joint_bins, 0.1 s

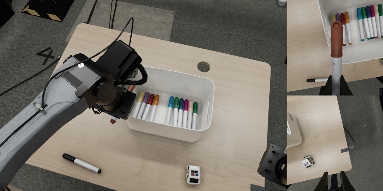R joints -14 72 79 -76 -1 -2, 255 -289 234, 36 -8 -93, -20 -98 1, 22. L joints -24 92 91 -74 -2 -14, 313 99 201, 25 -7 -97, -16 -99 3, 13. Camera 61 -35 807, 44 12 -89, 27 -96 0

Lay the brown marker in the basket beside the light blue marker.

128 128 128 128 128 128 59 118 147 153 121 126 117 0
